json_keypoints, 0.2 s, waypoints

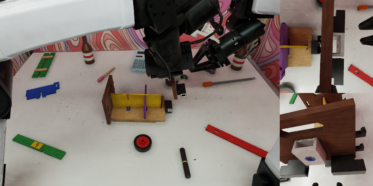R 330 -183 176, -7 78 -62, 96 -13 -27, 19. L 258 -108 205, 46 -23 -86, -7 -97 23, 10. Camera -127 -34 495, 74 2 -68, 0 -100 -3
{"right": {"points": [337.9, -277.3, 250.2, 311.2, -180.7, 181.4, 348.1, -185.6, 171.2]}, "left": {"points": [202.9, -80.1, 308.3, 256.9, -122.8, 208.9, 258.9, -93.6, 202.0]}}

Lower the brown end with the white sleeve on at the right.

{"right": {"points": [326.5, -285.6, 250.5, 301.2, -193.2, 175.7, 339.7, -193.0, 172.9]}, "left": {"points": [196.7, -95.0, 292.0, 255.6, -108.8, 187.9, 256.6, -88.8, 187.7]}}
